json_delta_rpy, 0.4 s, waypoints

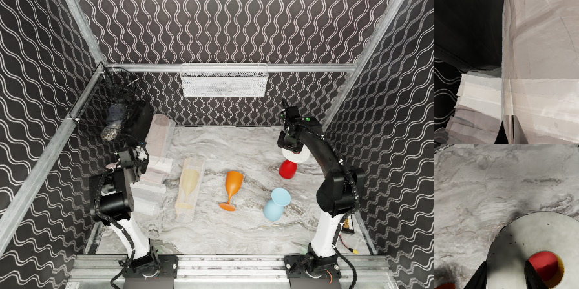R 450 -263 183, 36 -16 -92, -41 -91 0, 42. L 457 448 63, 75 17 -64, -10 -93 -36, 2. Camera -120 56 908, 63 0 -78, 0 -100 0

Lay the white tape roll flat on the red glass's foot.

{"right": {"position": {"x": -1.8, "y": -0.9, "z": 0.0}, "rotation": {"roll": -0.5, "pitch": 0.0, "yaw": -0.5}, "grip": 0.73}, "left": {"position": {"x": 0.2, "y": 0.0, "z": 1.2}, "grip": 0.44}}
